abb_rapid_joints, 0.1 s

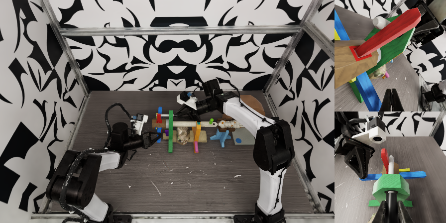R joints 22 117 99 -37 -54 -49, 405 9 205, 1 88 -47, 100 0 1, 15. L joints -11 91 31 44 52 -34, 330 97 152, 40 -90 -19, -56 -40 72, 0. Camera -126 59 882, 63 0 -78, 0 -100 0
T_ROB_R: MoveAbsJ [21.9,116.9,99.4,-36.5,-54.5,-48.5], vmax, fine, tool0;
T_ROB_R: g_MoveTo 15.3;
T_ROB_L: MoveAbsJ [-11.1,90.7,31.2,44.4,52.1,-33.9], vmax, fine, tool0;
T_ROB_L: g_MoveTo 0.0;

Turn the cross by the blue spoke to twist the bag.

T_ROB_R: g_MoveTo 1.7;
